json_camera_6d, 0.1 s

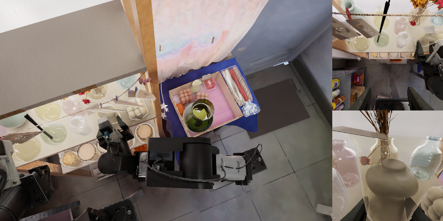R -190 28 719, -39 -83 40, 91 -40 6, 53. L -294 143 473, -18 -23 96, 94 -34 10, 54. Camera 751, 1 -28 -96
{"right": {"position": [-0.190, 0.028, 0.719], "rotation": [-0.109, -0.392, -0.913, 0.912, -0.404, 0.065], "gripper": 0.053}, "left": {"position": [-0.294, 0.143, 0.473], "rotation": [-0.302, -0.913, -0.275, 0.935, -0.340, 0.099], "gripper": 0.054}}

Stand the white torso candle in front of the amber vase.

{"right": {"position": [-0.197, 0.029, 0.727], "rotation": [-0.118, -0.385, -0.915, 0.912, -0.407, 0.054], "gripper": 0.034}, "left": {"position": [-0.294, 0.143, 0.473], "rotation": [-0.302, -0.913, -0.274, 0.936, -0.339, 0.098], "gripper": 0.055}}
